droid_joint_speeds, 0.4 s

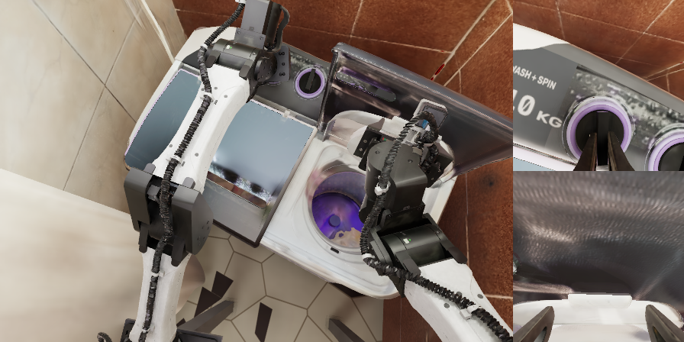R joints 23 89 54 7 39 16, 438 -161 605, 88 -31 -36, -32 -95 3, 84. L joints -12 145 139 -47 0 -17, 616 93 521, 59 -13 -80, 2 -98 18, 11. Camera 186 25 1102, 29 11 -95, 15 -99 -7

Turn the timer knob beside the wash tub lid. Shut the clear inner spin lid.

[-0.03, 0.05, 0.02, 0.04, -0.04, -0.03, 0.12, 0.00, 0.01, 0.01, 0.00, 0.00, 0.00, 0.93]
